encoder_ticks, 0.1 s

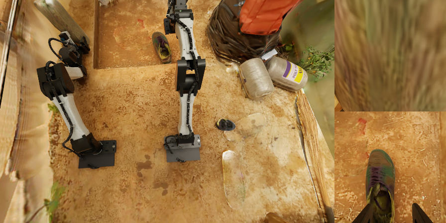R joints 1 137 135 -47 -7 -6, 617 -201 167, 64 14 -75, 17 -98 -3, 48. L joints 15 154 95 59 13 -8, 660 367 60, 100 3 1, 3 -99 14, 69. Camera -10 -123 744, 25 -5 -97, -6 -100 3
2056,3610,3581,1513,1965,1984,48,2220,3798,3130,2722,2194,1957,69

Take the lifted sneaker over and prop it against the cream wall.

2057,3627,3566,1491,1975,1967,48,2234,3828,3156,2729,2207,1898,29
